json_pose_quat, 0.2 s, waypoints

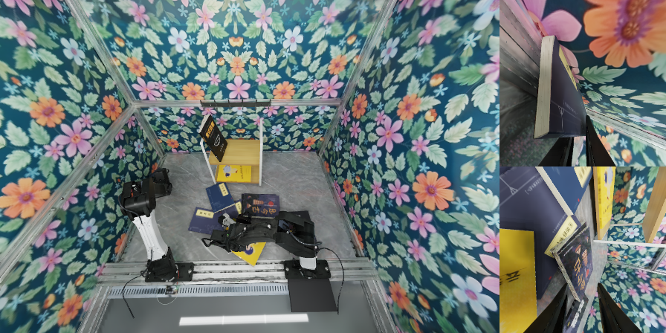R 213 -34 96, 83 -22 -51, 47 -21 86, 41. L 464 538 39, 46 77 -45, 22 39 89, 16. Camera -120 -48 891, 64 -1 -77, -2 -100 0
{"right": {"position": [0.213, -0.034, 0.096], "rotation": [0.381, 0.709, 0.501, 0.319], "gripper": 0.041}, "left": {"position": [0.464, 0.538, 0.039], "rotation": [0.140, 0.223, 0.821, 0.507], "gripper": 0.016}}

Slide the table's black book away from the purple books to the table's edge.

{"right": {"position": [0.198, -0.055, 0.087], "rotation": [0.348, 0.791, 0.412, 0.289], "gripper": 0.047}, "left": {"position": [0.461, 0.539, 0.021], "rotation": [0.132, 0.226, 0.826, 0.499], "gripper": 0.007}}
